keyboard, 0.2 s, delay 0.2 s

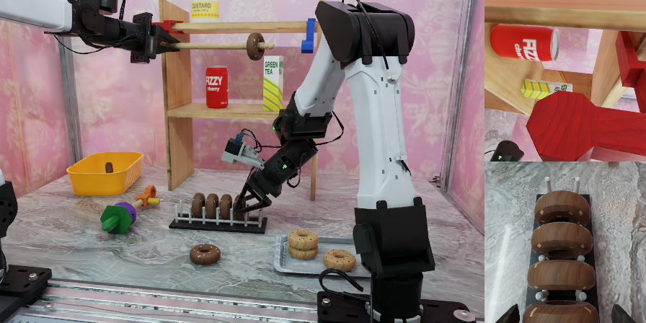R -1 304 829, -70 71 11, 14 -1 99, 70. L -155 -20 970, 75 16 65, 9 -99 15, 13. Camera 358, 0 25 97, 100 0 0

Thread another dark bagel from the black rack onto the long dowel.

R> f1 s1 x1 L> x13
